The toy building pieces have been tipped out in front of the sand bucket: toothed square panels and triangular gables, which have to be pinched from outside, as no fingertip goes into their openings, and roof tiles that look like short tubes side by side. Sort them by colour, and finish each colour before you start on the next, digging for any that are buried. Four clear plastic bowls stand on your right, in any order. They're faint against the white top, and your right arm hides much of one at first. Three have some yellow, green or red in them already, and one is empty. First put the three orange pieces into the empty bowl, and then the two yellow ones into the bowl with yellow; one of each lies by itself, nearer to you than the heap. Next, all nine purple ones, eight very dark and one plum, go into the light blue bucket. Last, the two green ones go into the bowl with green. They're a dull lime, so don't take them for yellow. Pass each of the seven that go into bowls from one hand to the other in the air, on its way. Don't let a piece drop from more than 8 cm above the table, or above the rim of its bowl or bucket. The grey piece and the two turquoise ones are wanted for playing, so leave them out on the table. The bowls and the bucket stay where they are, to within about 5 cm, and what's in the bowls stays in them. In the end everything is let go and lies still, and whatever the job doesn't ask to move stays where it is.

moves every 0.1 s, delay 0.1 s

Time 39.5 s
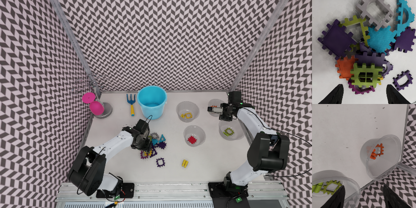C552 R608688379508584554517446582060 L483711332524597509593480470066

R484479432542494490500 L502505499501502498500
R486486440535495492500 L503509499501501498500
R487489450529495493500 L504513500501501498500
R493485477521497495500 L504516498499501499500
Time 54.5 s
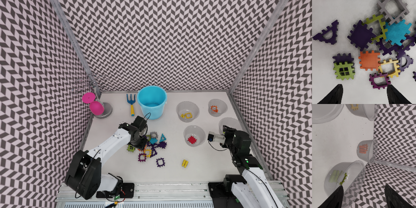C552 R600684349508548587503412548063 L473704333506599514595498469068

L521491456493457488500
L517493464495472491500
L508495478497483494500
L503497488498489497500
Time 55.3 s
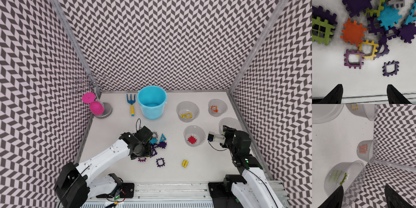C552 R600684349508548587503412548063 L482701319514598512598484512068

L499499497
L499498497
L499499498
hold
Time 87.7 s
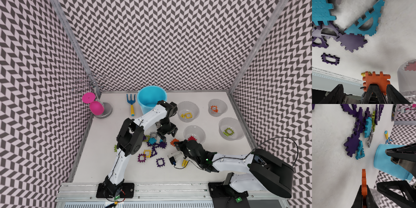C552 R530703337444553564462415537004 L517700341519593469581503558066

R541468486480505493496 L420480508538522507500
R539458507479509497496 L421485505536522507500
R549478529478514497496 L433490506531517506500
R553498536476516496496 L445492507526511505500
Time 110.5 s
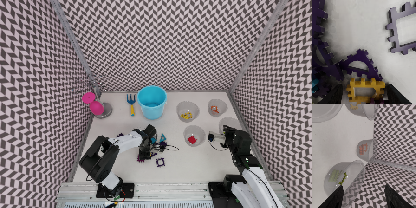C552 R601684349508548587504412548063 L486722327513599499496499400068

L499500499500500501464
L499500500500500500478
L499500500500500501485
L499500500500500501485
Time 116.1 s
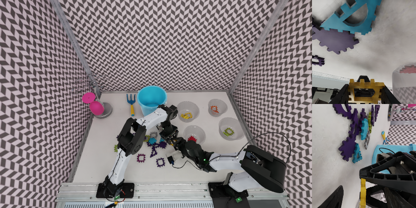C552 R526705340442548566467412535063 L526707340531588463574502567048

R501502499
R501502499
R501502499
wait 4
R500500499499500500460
R500500499499500500460
R500500500499500500460
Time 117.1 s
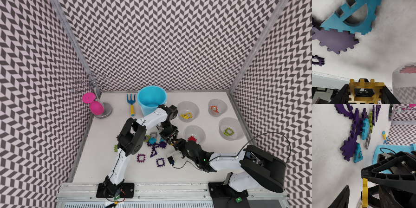C552 R526705340442548566467412535035 L526707340531588463574502567048

R500500499499500500475
R501500499499500500487
R500501499
hold
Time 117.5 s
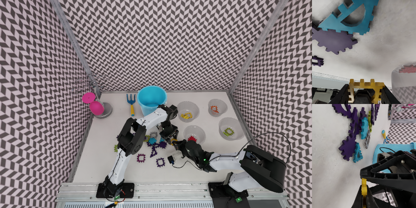C552 R526705340442548566469412537004 L526707340531588464574501567048

hold
L498499500499500500520
L498499500499500500520
L491490504500502502516
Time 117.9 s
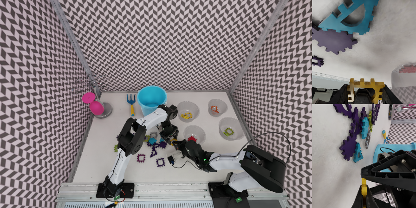C552 R526706340442549565467413536004 L526707340531588464574501567058

R499496501 L484482508501504503500
R513506487495499495497 L463476513513510506500
R527516471489498489497 L442476515523515508500
R540501473480500486496 L422475508531519511500
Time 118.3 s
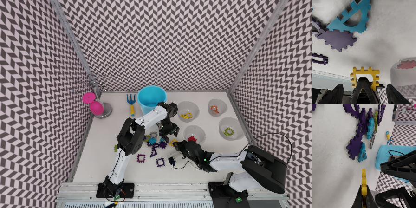C552 R528706338443552564463415538004 L522703342527590466578500563066

R547486481472501485496 L415468506537522510500
R544468512470508487496 L417468502538523510500
R540460535470513489496 L418473501536522510500
R538482546467516485496 L430482499530515509500
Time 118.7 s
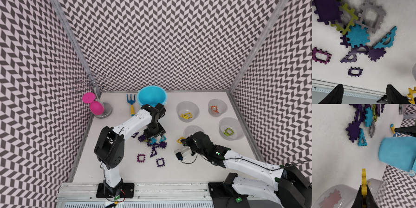C552 R539693341451565558461424553004 L497694339514599491589492546066

R538503549464517482496 L441487498524509507500
R539516546461518480496 L475496491514503504505
R540515543460519479496 L503504483506498503505
R535507549464519482496 L528513470500497503510
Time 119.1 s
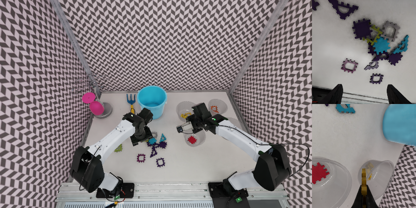C552 R549686365473586544466449579004 L482690334508599508593490536069

R532503556467519483496 L542519459497497503508
R523517558478516489496 L546523453495498503506
R515533556487513493496 L546525453495499504500
R509551531492508495496 L538521461496501504500
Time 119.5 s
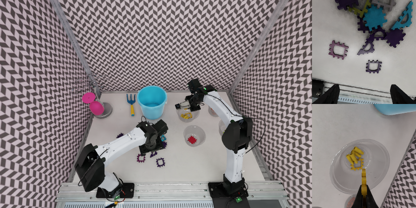C552 R555685392488595530476468592004 L496695320504600503595495530078

R502556521496505498496 L532517468497503503500
R502554504495503498496 L520508484
R502550497494503497496 L512501496501498497500
R502537497495503498496 L507497503502496496500
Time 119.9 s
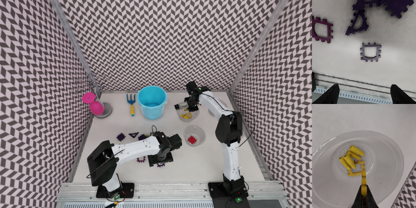C552 R557699397492597525479474594004 L505701308497600498597503523079

R502527498496503498496 L505497504501497497500
R502518500498503498496 L504497503501497497500
R502514500498503499496 L504497503501498497500
R502514498497503498528 L503498503501498497500
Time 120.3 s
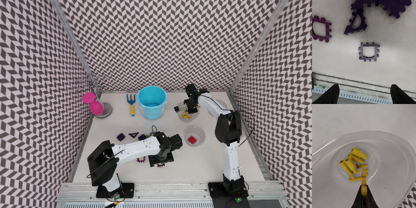C552 R557703397492597524479475595004 L505701308498600498597502524079

R502513497496502498528 L502498502
R505504489493502497521 L501498502
R507493481491501496500 L500498501
R507471480492501497500 L499498500
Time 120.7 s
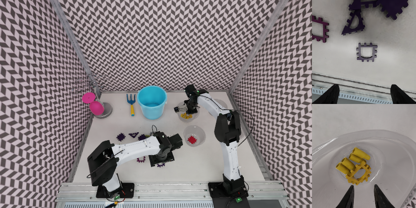C552 R557705397493597521480478595031 L506701309500600499597500526079

R506454482494501498500 L499498500
R503450492499501500500
R500455499503501501500
R501475497 L499501499
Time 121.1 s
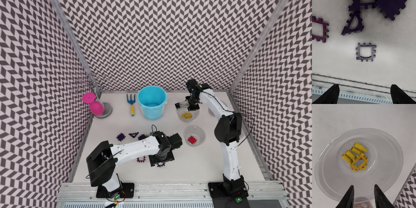C552 R558692396493597522480477595032 L506700309501600499597499526079

R502490494 L499501499
R502498493497500499500 L499501499
R502499494497500499500
R501498496
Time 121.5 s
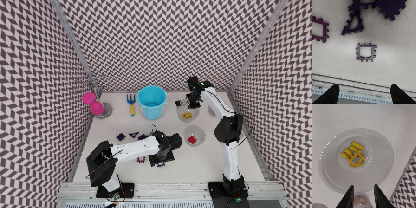C552 R558688396493597523481476595032 L506700309501600499597499526079

R501498497 L499501499
R500500498
R500503498
R500503499
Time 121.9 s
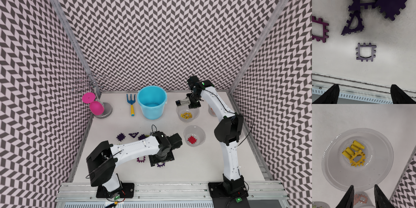C552 R558686395493597522481477595032 L506700309501600499597499526079

R500502500
hold
hold
hold
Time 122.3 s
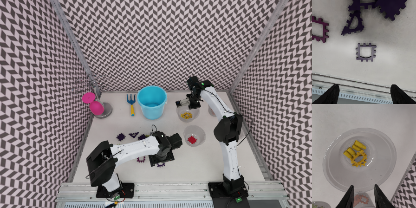C552 R558687395494598521481478596032 L506701309501600499597499526079

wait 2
R508488508518504501509 L506513507502501498500
R517477516535508503509 L514525515504502494500
R538467491545511502520 L514541519503501495500
R549444479554513503515 L512551522503501496500
R557443464555512504516 L507547516501501499500
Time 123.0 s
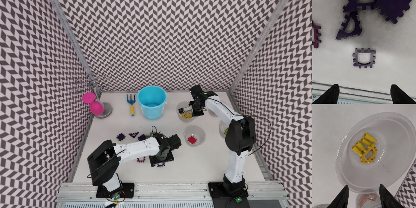C552 R566693385498594534484466593051 L507708311503600500596497527079

R559450457553511504508 L504538509501501500500
R558468451547509504505 L504526505501501500500
R556480446543507503500 L500521502500501501500
R551486453536508502500 L499515502
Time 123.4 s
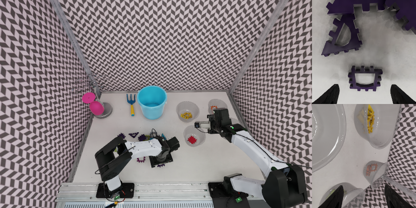C552 R586687362502572569497431572063 L506719312501600499596499527079

R545489459530508501500 L500510503
R524487481521504500500 L502506503
R508488496513499499500 L501505503
R496488506508496499500 L501505503
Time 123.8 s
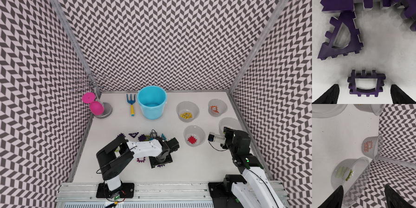C552 R602686347511553584506415552063 L506721312501600499596500527079

R496491507506496499500 L501505503
R497490506506497499500 L500504503
R498489505506498499500 L500502503
R499491504505499499500 L501502502
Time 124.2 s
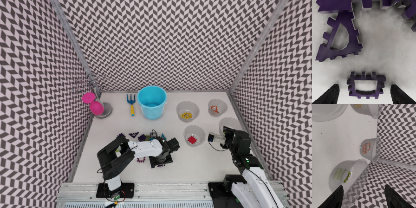C552 R601685348509551585505414551063 L506722312500600499596500526079

R500494503504499499500 L501502502
R500497501 L501502502
L501502502
L501502502
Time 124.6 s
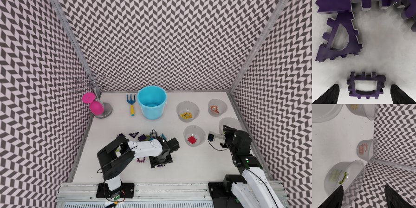C552 R601684349508548587503412548063 L506722312500600499597500526079

L501502502
L501502502500500500460
L501502502500500500460
L499502501500500501470
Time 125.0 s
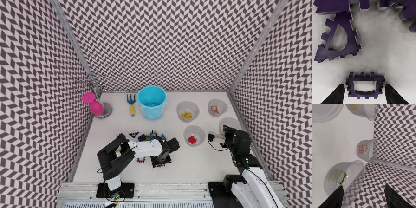C552 R601684349508548587503412548063 L506722313501600499597499526055

L499502501500500501485
L499502501500500501485
L499502501500500501485
L499502501
L499502501
L499502501
L499502501
L499502501
L499502501
L499502501
L499502501
L492493498499501504490
L486483495498502507490
L483465504500508507490
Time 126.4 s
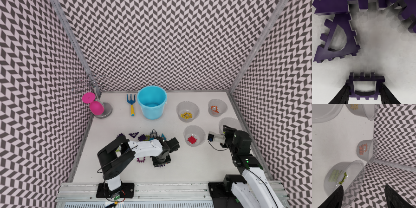C552 R601684349508548587503412548063 L506722312500600498597501526048

L486448515504513505490
L488433539512520500490
L487426556518526498490
L484426564520527498490
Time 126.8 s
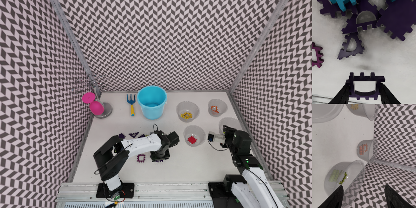C552 R601684349508548587503413548063 L503709319497600502599502515048

L483428566521528499490
L485429564520528499490
L486427563521529498490
L487426565521528497490
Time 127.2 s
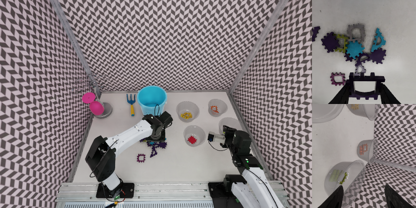C552 R601684349508549587503413549063 L499690341504598521600497494048

L488427565522526496490
L489438570519522497490
L492452573515520498490
L494470579511515499490
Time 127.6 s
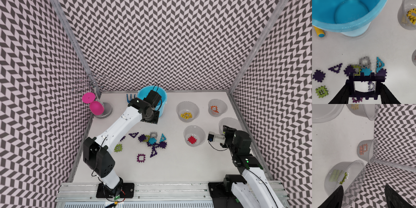C552 R601684349508549587503413549063 L493670364512592538597497475048

L494480582508512499490
L498487584510509497490
L502491586513507496490
L508511567512505495490
